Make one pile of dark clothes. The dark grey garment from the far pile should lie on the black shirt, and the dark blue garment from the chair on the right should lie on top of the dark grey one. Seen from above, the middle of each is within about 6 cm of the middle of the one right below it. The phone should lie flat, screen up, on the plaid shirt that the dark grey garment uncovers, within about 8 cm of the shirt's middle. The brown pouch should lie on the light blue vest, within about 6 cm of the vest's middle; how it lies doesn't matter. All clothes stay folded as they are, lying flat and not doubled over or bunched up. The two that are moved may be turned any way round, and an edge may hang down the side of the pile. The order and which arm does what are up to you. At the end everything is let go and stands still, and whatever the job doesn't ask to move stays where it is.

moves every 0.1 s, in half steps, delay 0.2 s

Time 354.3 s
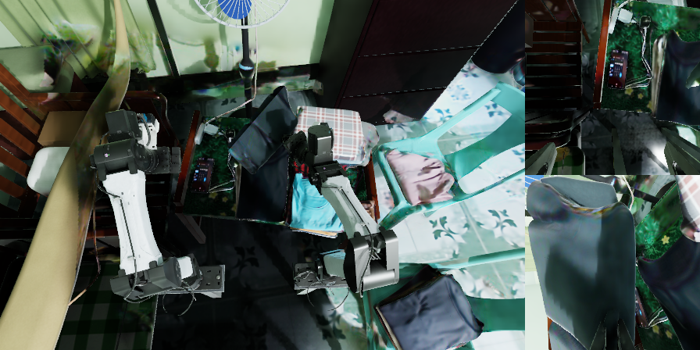C563 R515690382451546574544586476010 L429670347500588547600498504095

R402608439508430499490
R417604445510438499490
R428598451512444502490
R453594463512458502490
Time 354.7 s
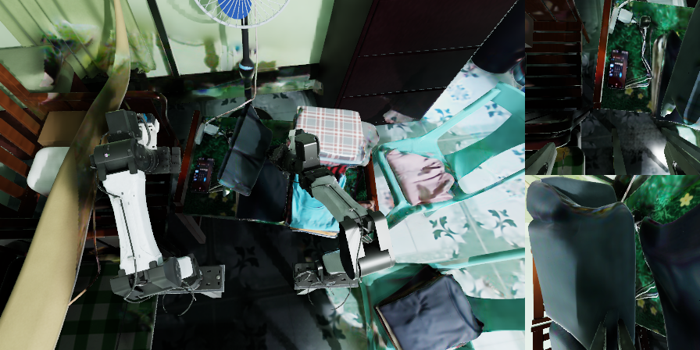C563 R501704375432548555553585491010 L429670347500588547600498504095

R472594470510468501490
R500592474506478499490
R517586478505484497490
R542568476501486496490
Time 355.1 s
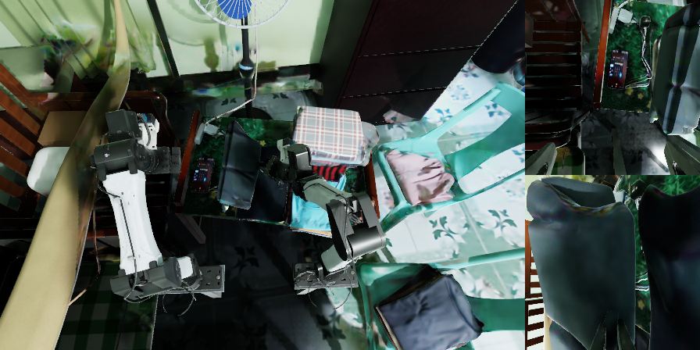C563 R496718371426548546556583503010 L429670347500588547600498504095

R564554477499488494490
R575548475495488491490
R574550465490486488490
R564558453484484485490
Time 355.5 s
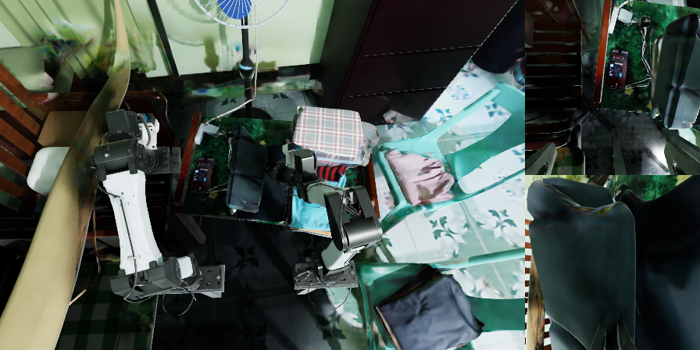C563 R504725373428550549560580506010 L429670347500588547600498504095

R556560448481486481490
R548562449481486475490
R544566452480488469490
R543566458481492465490
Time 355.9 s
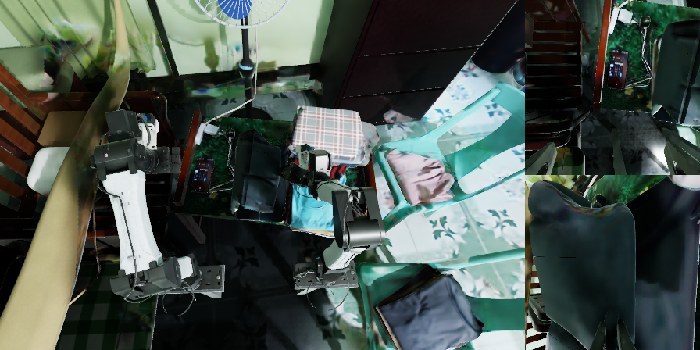C563 R516730372434557549567574505010 L429670347500588547600498504095

R546568462479496465490
R542562464480496469490
R538558465480496473490
R523548465480496483490
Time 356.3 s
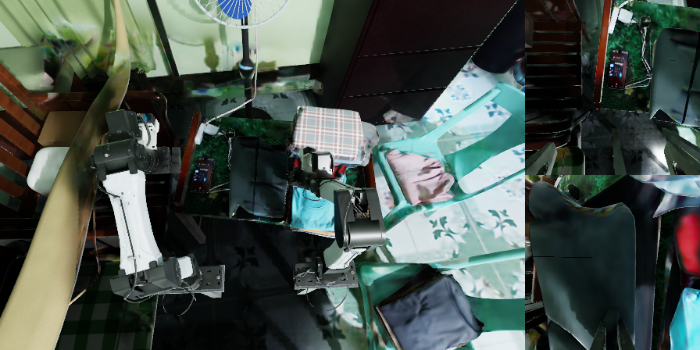C563 R523736371445569547579561503010 L429670347500588547600498504095

R511542465481494491490
R505538464482494497490
R501536464482494501490
R499534464481496503490
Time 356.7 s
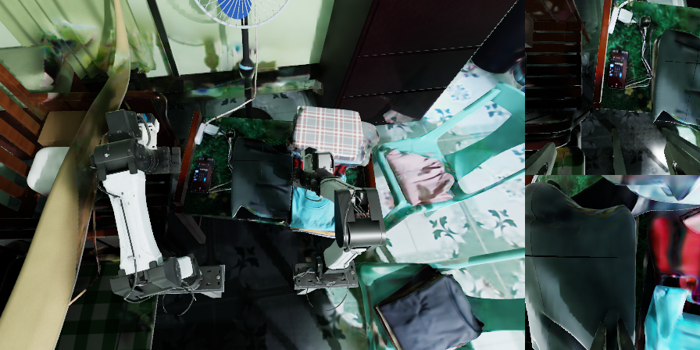C563 R527738371452574547585553503010 L429670347500588547600498504095

R497534463479496503490
R497532465481496505490
R495528469483496504490
R494520475487496504490
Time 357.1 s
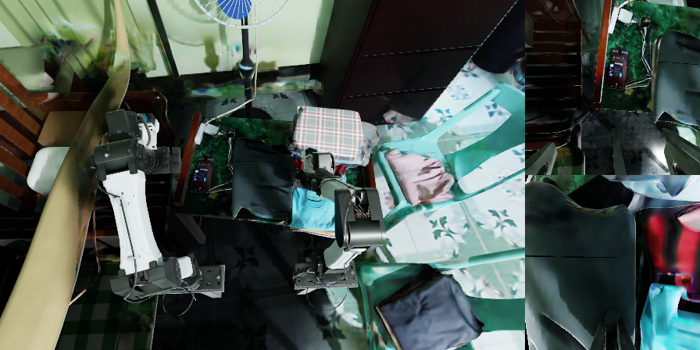C563 R527739370453575546585552502010 L429670347500588547600498504095

R493514481491496503490
R494512483494498501490
R498510488
R499508490
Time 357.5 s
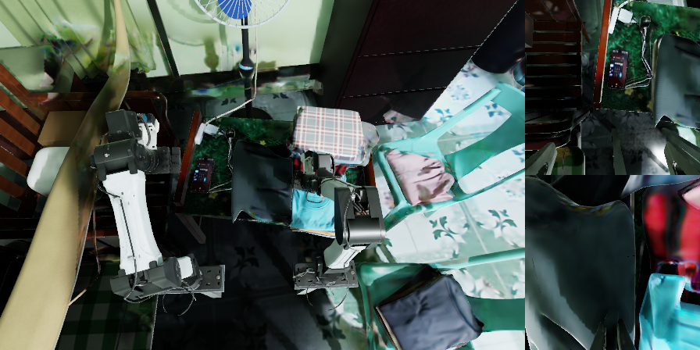C563 R527741368451576542584554501010 L429670347500588547600498504095

R501506492
R503506494
R504504499
R504504499
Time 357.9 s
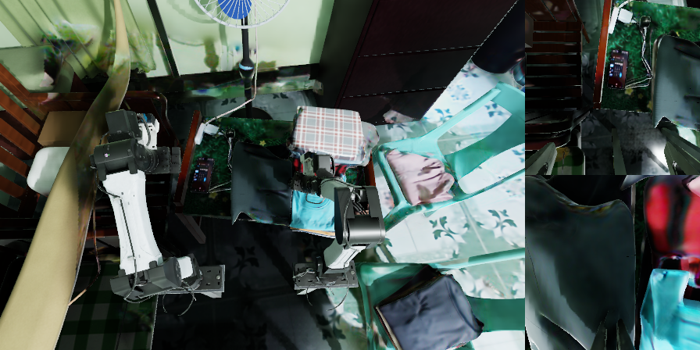C563 R527742367450577541584554501010 L429670347500588547600498504095

hold
hold
hold
R504500503
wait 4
R504498503500500500514
R502498500
R507488497500500500506
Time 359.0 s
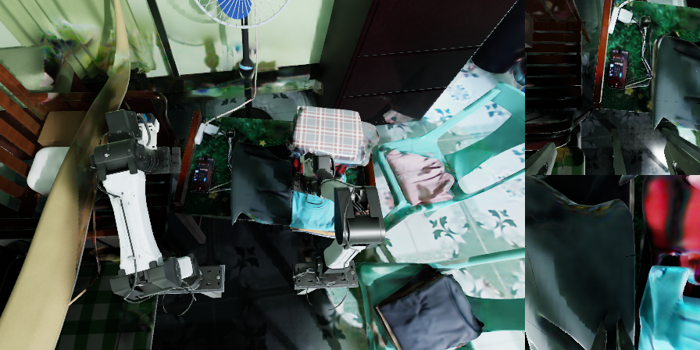C563 R527742366450577540584554500010 L429670347500588547600498504095

R507478495502498502495
R516454488504498501500
R522428485508498501500
R490398501511500494508
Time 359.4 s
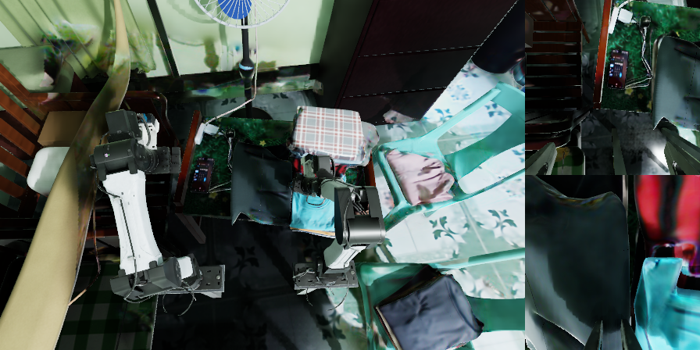C563 R528743364452579538585553498018 L429670347500588547600498504095

R451382519512500486508
R402388534513504478510
R381402539514510474506
R374438534511518469508
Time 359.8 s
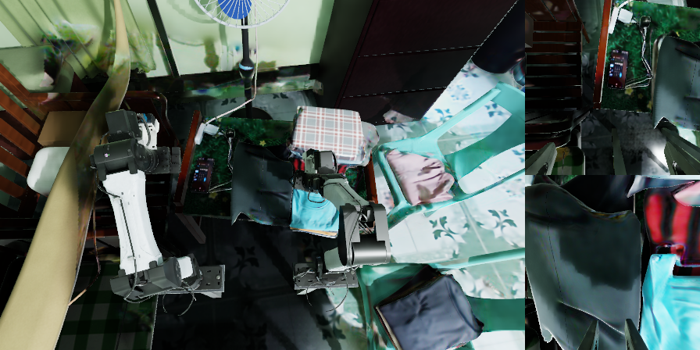C563 R525730365456580541588548501026 L429670347500588547600498504095

R374464534511526467505
R371488537511528467506
R371498537513530468500
R374502542517530468500
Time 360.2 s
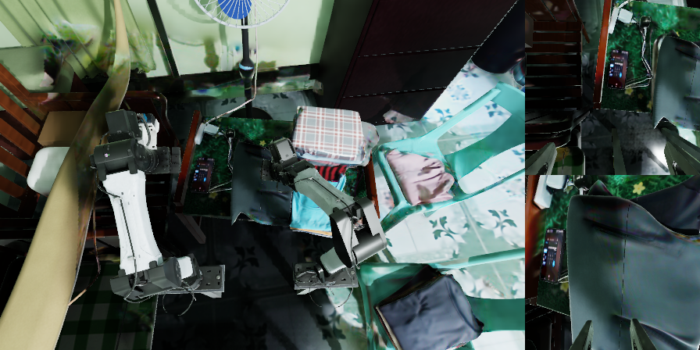C563 R500720368467583545594534506035 L429670347500588547600498504095

R372504544521530471500
R379516539518526474500
R388528534516524476500
R403532528513522478500
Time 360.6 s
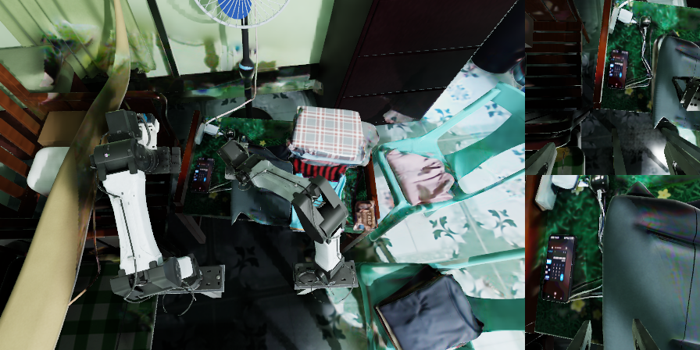C563 R475724372485584552599517502037 L429670347500588547600498504095

R411532525513520480500
R424530519511516481500
R433528516511514483500
R448536512508512485500
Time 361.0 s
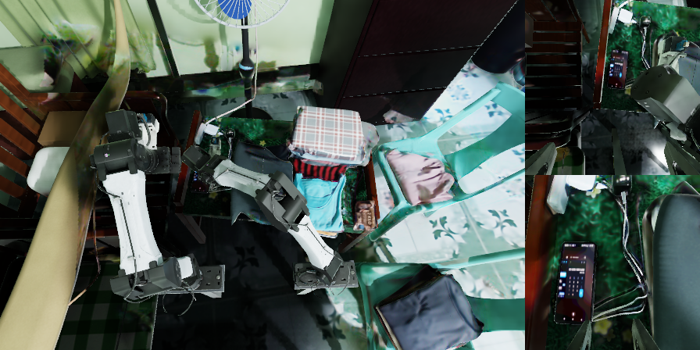C563 R455731376497582557600506496037 L429670347500588547600498504095

R458544510506510487500
R469564507504510488500
R471578506503508492500
R477576505503506494500
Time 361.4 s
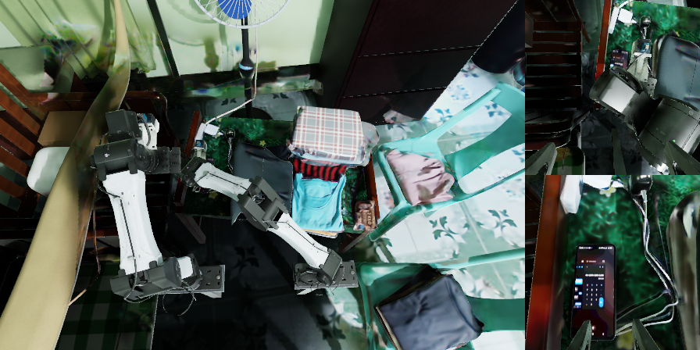C563 R444738378503580559600501493037 L429670347500588547600498504095

R481566503503504496500
R485534504504504499500
R489506506506504501500
R493492505506504503500
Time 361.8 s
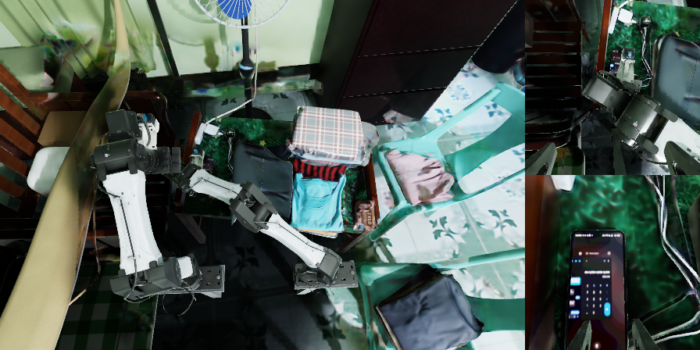C563 R440751378507581558600497492037 L429670347500588547600498504095

R495490505506504503500
R495494503506504501500
R495494503506502501500
R495496503
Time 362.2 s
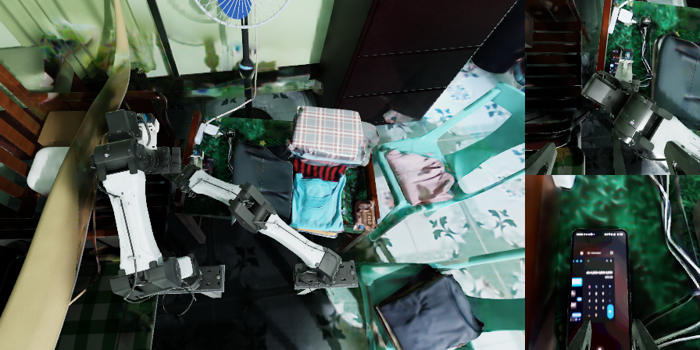C563 R440752378507581558600497491037 L429670347500588547600498504095

R498500500
R500502502
hold
hold
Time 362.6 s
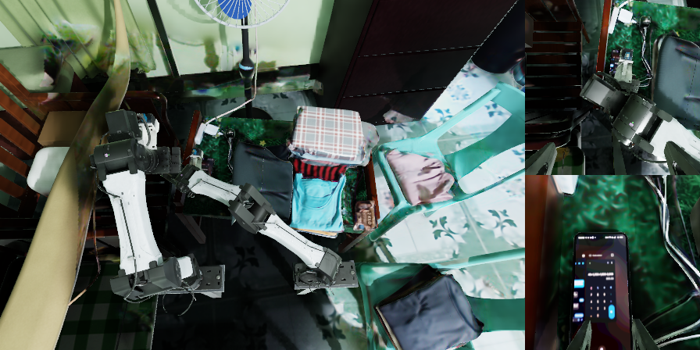C563 R439750379507580560600498491037 L429670347500588547600498504095

R500504500
R502506498
R502504498
R502504498
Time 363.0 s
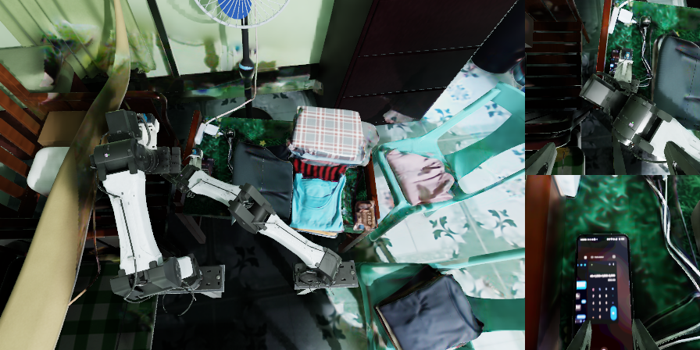C563 R439750379507579561600499491037 L429670347500588547600498504095

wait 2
R495516503
R491532505500496500500
R489544506
R489548506
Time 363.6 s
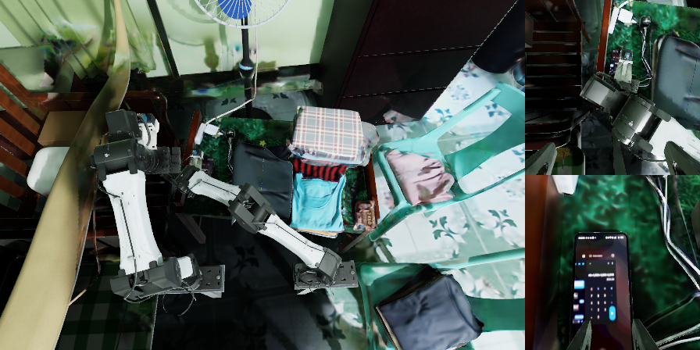C563 R439752379507579560600498491037 L429670347500588547600498504095

R491542507
R491536505
R491526507
R491520507
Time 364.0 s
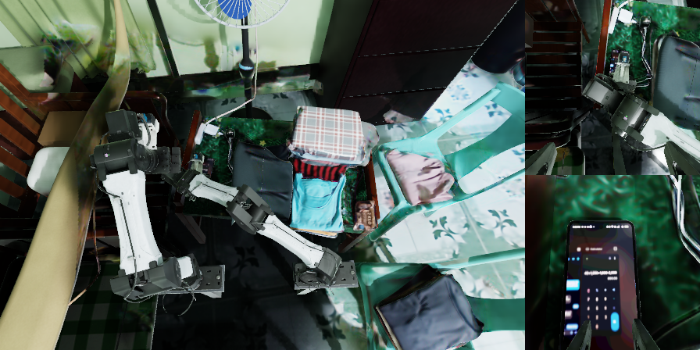C563 R439759379508579560600497491037 L429670347500588547600498504095

R500520514
R507520519
R519520523
R527520524
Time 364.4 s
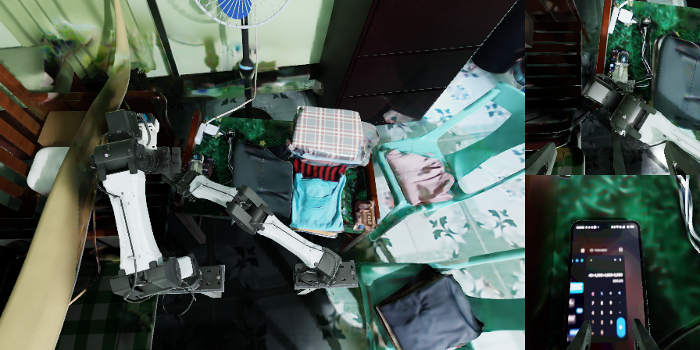C563 R438760380506578562600499491037 L429670347500588547600498504095

R539520522494498497500
R550518518490498497500
R551518512489498494500
R547518507487496494500
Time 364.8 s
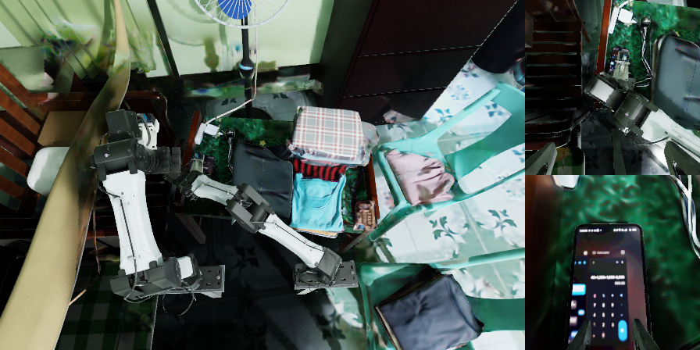C563 R438760383504576565600502492038 L429670347500588547600498504095

R534506501487496494500
R523494495487496494500
R515476494487496494508
R511460496487496494508
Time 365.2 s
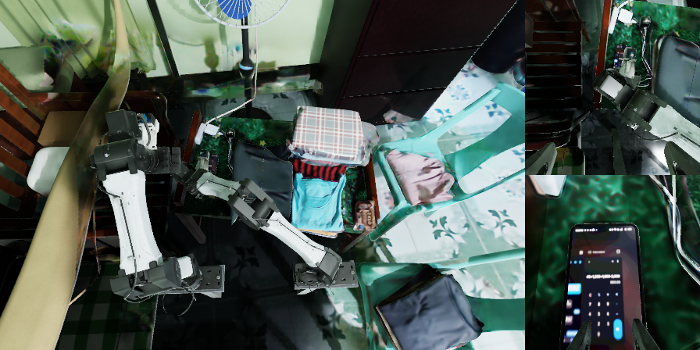C563 R443760385504576565600502491038 L429670347500588547600498504095

R505448497488496496533
R493434503492496499529
R489436506495496503536
R489444508495496503521
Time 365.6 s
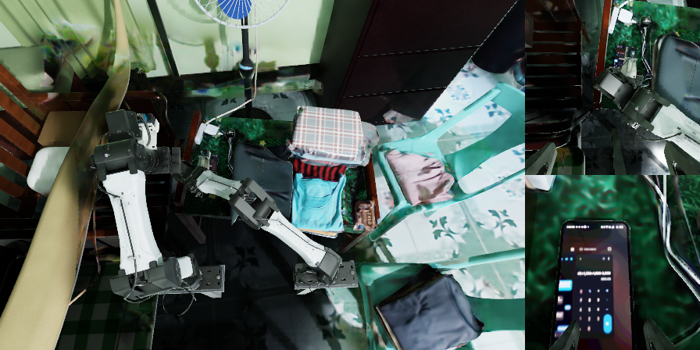C563 R445758384508578562600497491065 L429670347500588547600498504095

R498468502494496501512
R498476502494496499500
R500484502
R497486504
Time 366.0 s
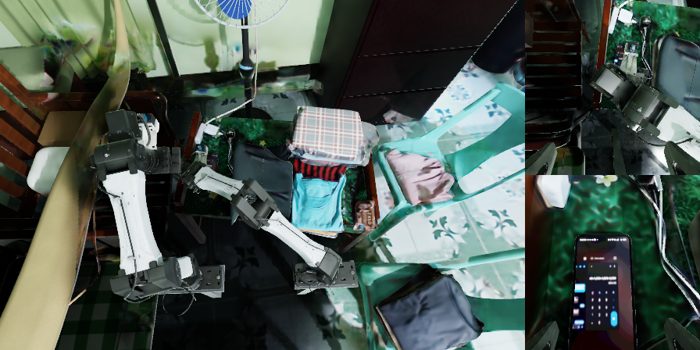C563 R443752385507578562600498491094 L429670347500588547600498504095

R500492502
R500496502
R497496504
R497496504
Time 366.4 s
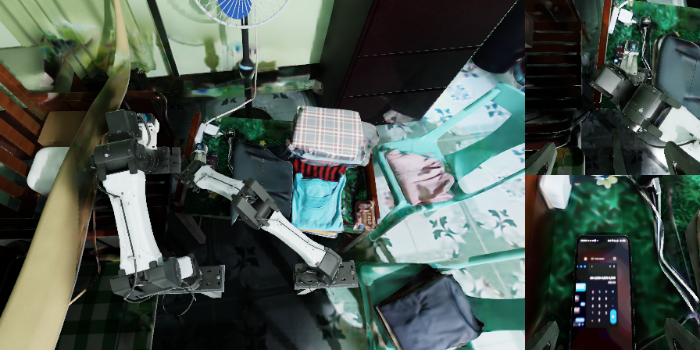C563 R443751385507579561600497492094 L429670347500588547600498504095

hold
R502508498
R503508496
R502506498
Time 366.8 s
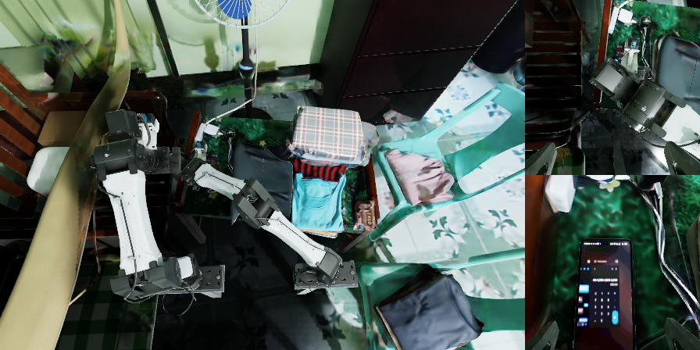C563 R443749386506579561600498493094 L429670347500588547600498504095

R502506498
R502506498
R502506498
R502504498
R502504498
R502504498
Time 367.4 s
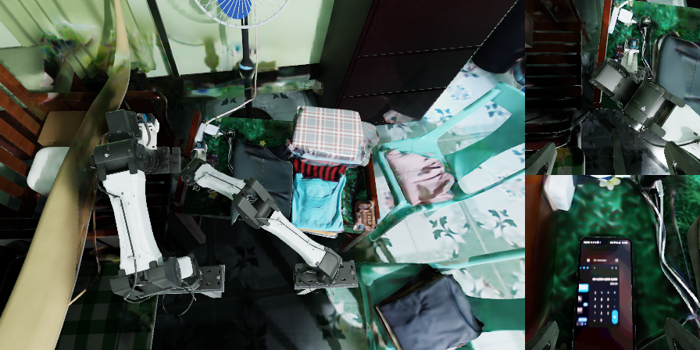C563 R443750385506580560600498493094 L429670347500588547600498504095

hold
hold
R496494501
R496494501
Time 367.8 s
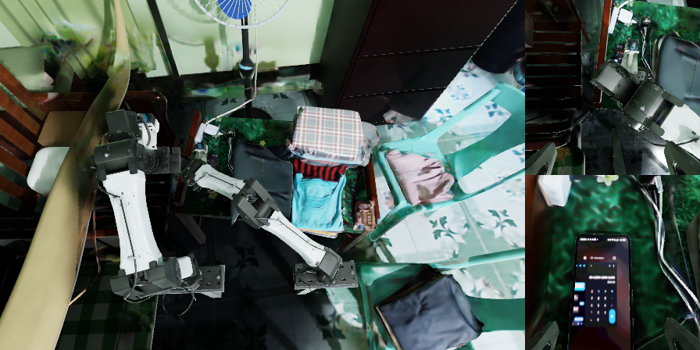C563 R443751385507580560600497493094 L429670347500588547600498504095

R496494501
R496494501
R496494501
R488498500504496503500
R478500501506492503500
R482514501506492501500
R490528502504494501500
R494542497
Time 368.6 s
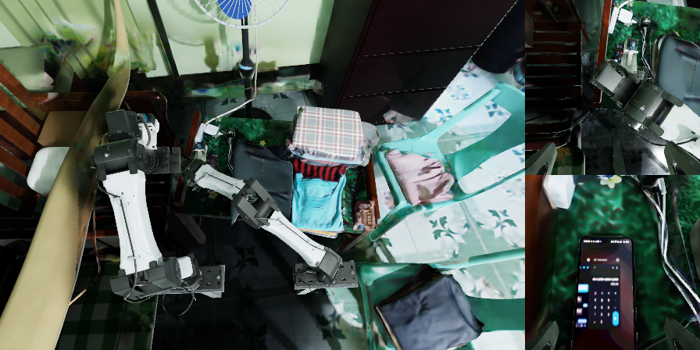C563 R442751386505579561600499494094 L429670347500588547600498504095

R497550495
R496550497
R496552497
R497552495
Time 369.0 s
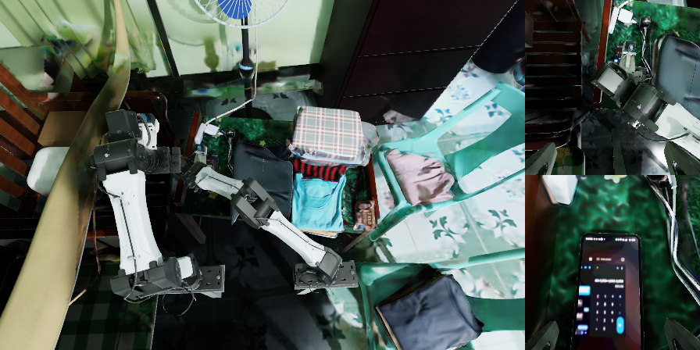C563 R442756386503579562600500495094 L429670347500588547600498504095

R499550496
R499538496
R499524496
R499514496
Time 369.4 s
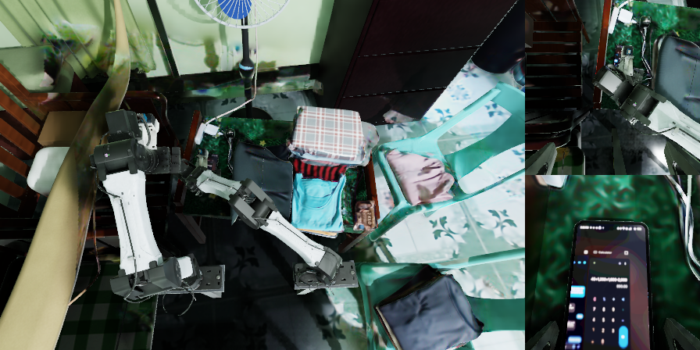C563 R442762386503578562600500495094 L429670347500588547600498504095

R501514494
R501514494499498496460
R501514494499498496460
R503514492499498496460
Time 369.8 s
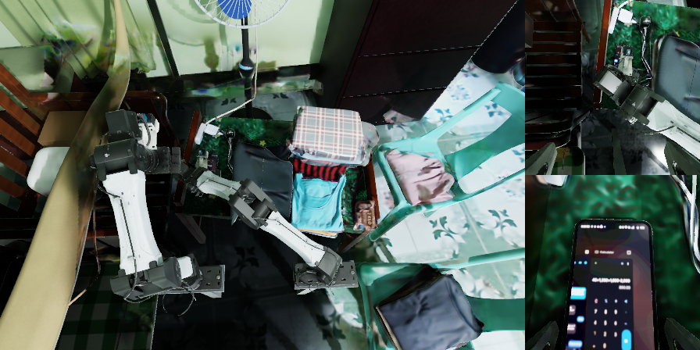C563 R441763387503578562600501495085 L429670347500588547600498504095

R503514492499498494460
R503514492499498494460
R503514492499498496490
R503514494
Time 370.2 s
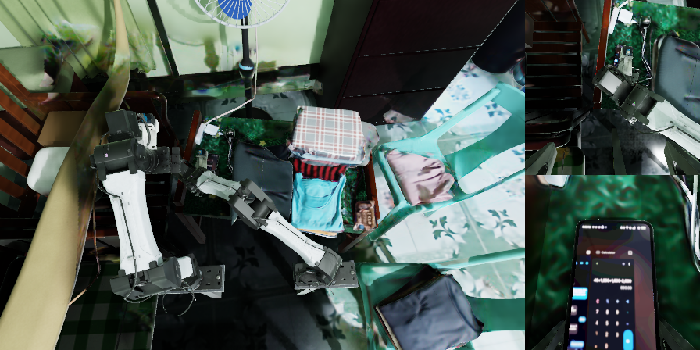C563 R441763387502578563600501495078 L429670347500588547600498504095

R503514494
R505514495
R505514495
R505514495
R505514493
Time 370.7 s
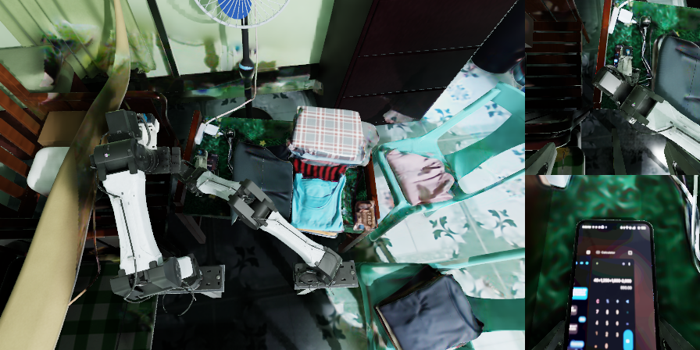C563 R441763387502578563600500496078 L429670347500588547600498504095

R505514495
R507494493
R509474493
R513442492
R518410490
R522374485
R525340483
R518326490503502507490
R504316503508502515490
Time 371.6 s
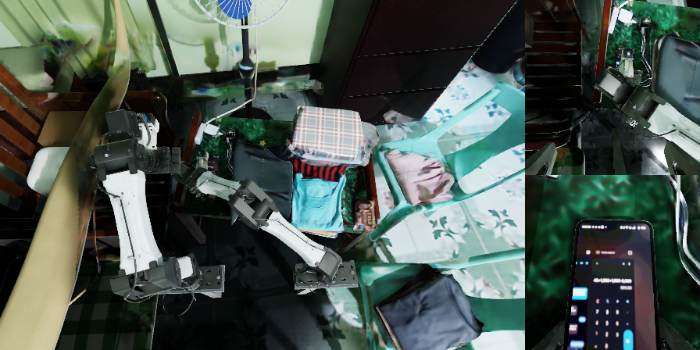C563 R444761383507580560600494497078 L429670347500588547600498504095

R490336513511502520490
R487362516513504520490
R487386516511504520490
R485396518511504520490
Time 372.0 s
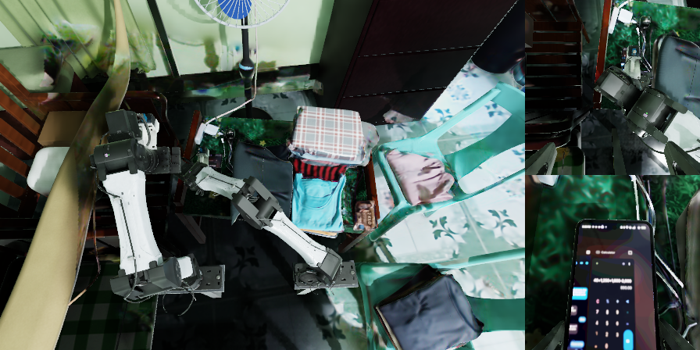C563 R447751380510581558599489498078 L429670347500588547600498504095

R483394520513504522490
R481394521513504522490
R481394521515504522490
R483402520513504520490
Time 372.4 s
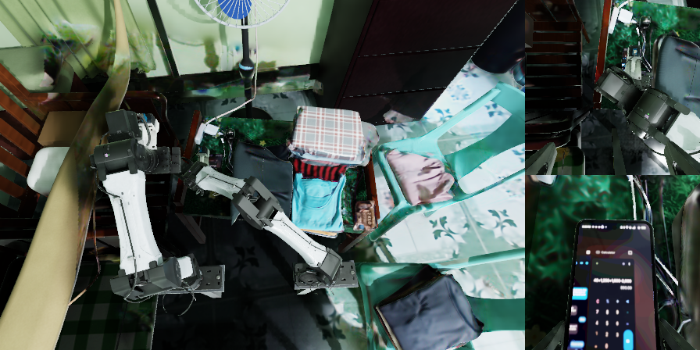C563 R448751380510582557599489498078 L429670347500588547600498504095

R485420518511504518490
R490448513508504513490
R495476509505502507490
R497498506
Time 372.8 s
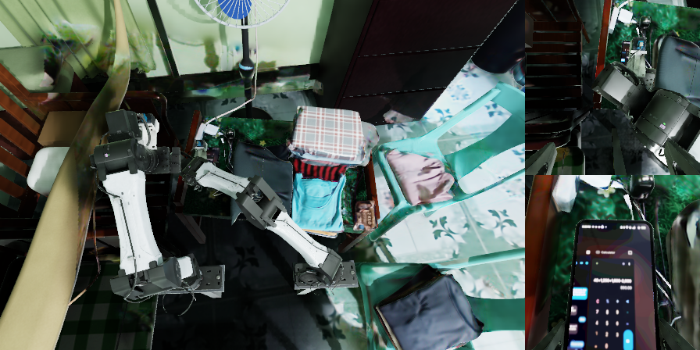C563 R446740381505579560600496498078 L429670347500588547600498504095

R497504504
R498504502
R498504502
R500504502
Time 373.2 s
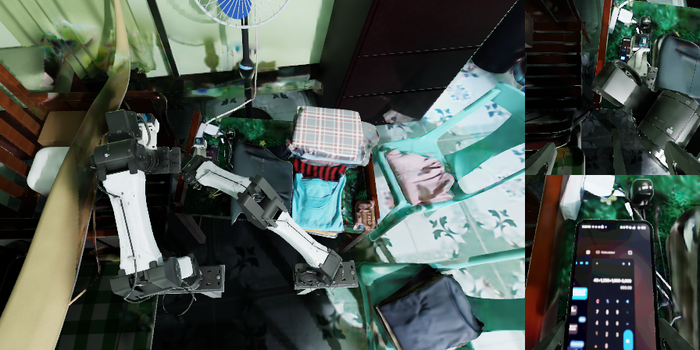C563 R445737382503579561600498497078 L429670347500588547600498504095

R500504502
R502504500
R502506500
R502506500
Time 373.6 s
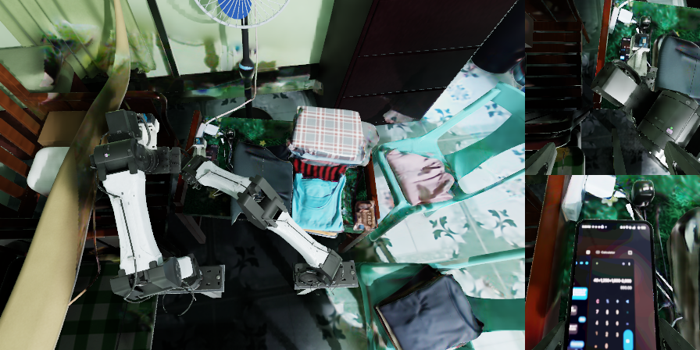C563 R445737382503579562600499497078 L429670347500588547600498504095

R502506500
R502506500
R502506500
R502506500
R502506500
R507482495
R512460490
R544430503
R577400515
R612382535500502502490
R637382557
R648410564500500502490
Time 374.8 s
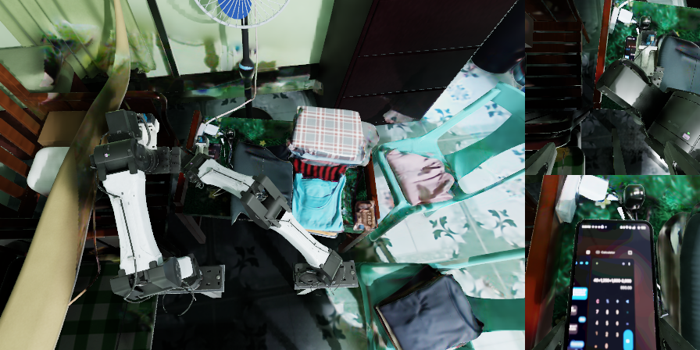C563 R450731382505579561600497497078 L429670347500588547600498504095

R647442558
R641470545496492501490
R634482536495490503490
R632484534497488506490
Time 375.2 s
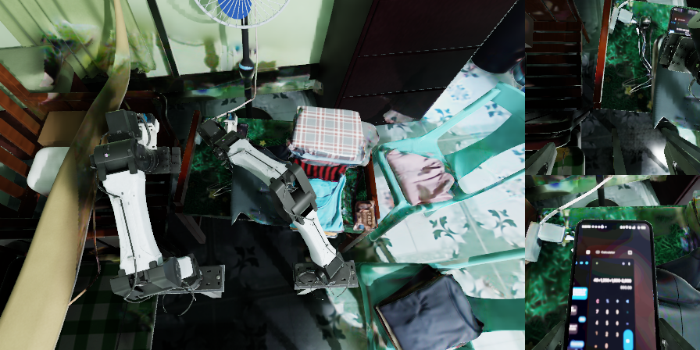C563 R477716394509578562599497489078 L429670347500588547600498504095

R632482538501488508490
R632482540503486509490
R630484539503486509490
R628486539505484509490
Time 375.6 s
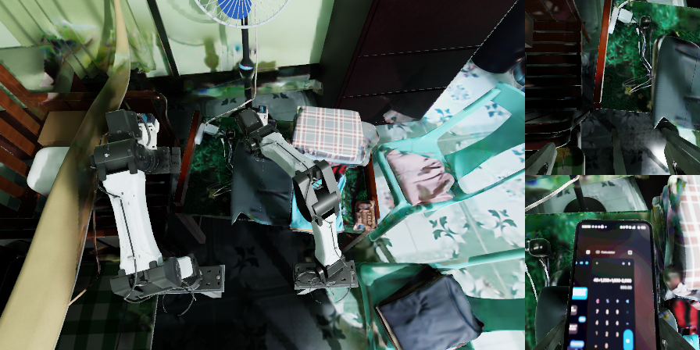C563 R504716400512580559599495487078 L429670347500588547600498504095

R626486539505484509490
R624488539505482509490
R621488540505482509490
R602498535507482509490
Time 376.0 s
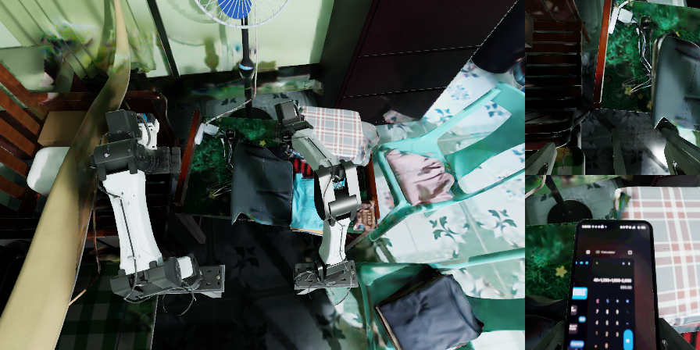C563 R531716407513580558599495484078 L429670347500588547600498504095

R582510530507480509490
R560528529507480509490
R548548527505480509490
R537566526501480508490
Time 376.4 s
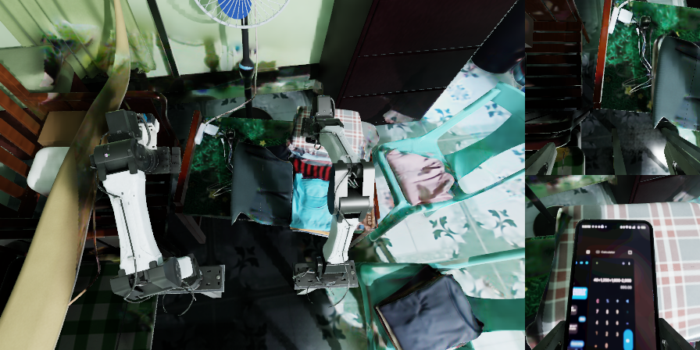C563 R554715412514580559598496482078 L429670347500588547600498504095

R531578523499482508490
R514572516499484508490
R501560510501486508490
R484548510503486509490
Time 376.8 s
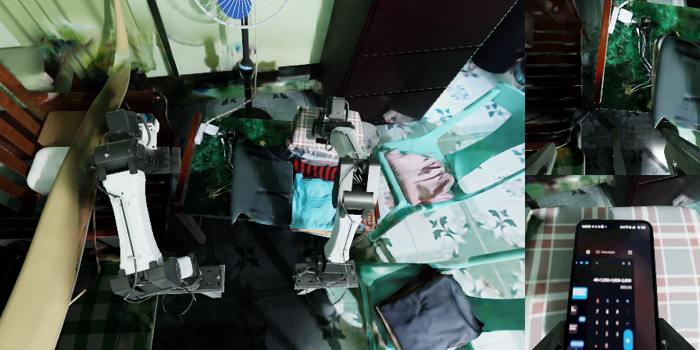C563 R564722414512580559599496485078 L429670347500588547600498504095

R480544511505486509490
R478538509505486509490
R477534507503488509490
R477528505501488508490
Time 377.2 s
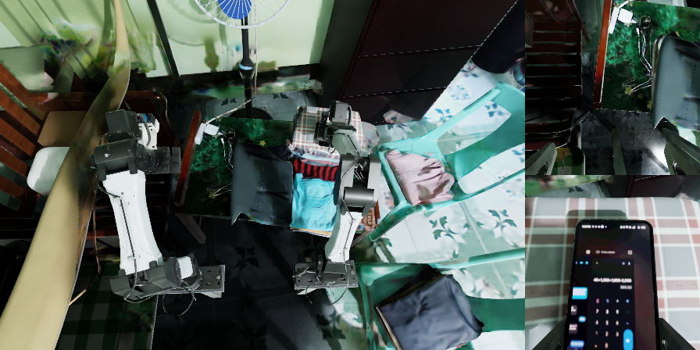C563 R566726415512579560599496486078 L429670347500588547600498504095

R479524505503488509490
R479524505501490510490
R479526503501490510490
R480524501499490508490
